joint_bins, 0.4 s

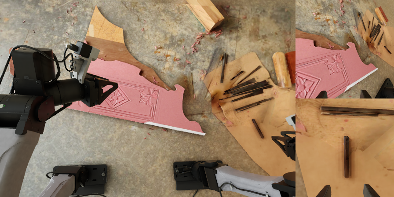R joints -80 104 79 -70 -24 -102, 126 -524 100, 40 15 -91, 35 -94 0, 41. L joints -4 72 65 -48 46 2, 290 92 240, 34 -74 -58, -48 -67 56, 41. Camera 145 14 702, 21 -7 -97, -2 -100 6

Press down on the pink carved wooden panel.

done
